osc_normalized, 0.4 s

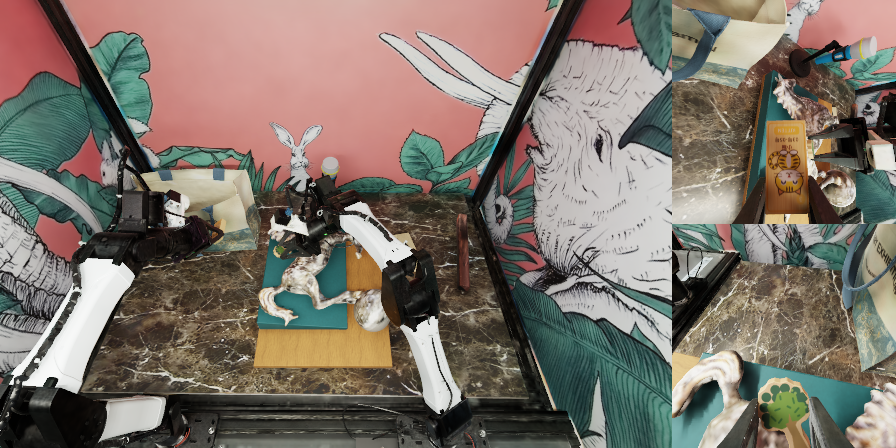R 380 73 185, -22 82 -53, 97 23 -4, 34. L 349 219 278, 61 -43 -67, 12 -78 62, 28. Camera -123 -61 900, 64 0 -77, 1 -100 1

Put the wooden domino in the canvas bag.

[-0.190, 0.206, -0.009, 0.139, -0.007, 0.192, 1.00, 0.210, 0.114, 0.089, -0.144, 0.081, 0.294, 1.00]
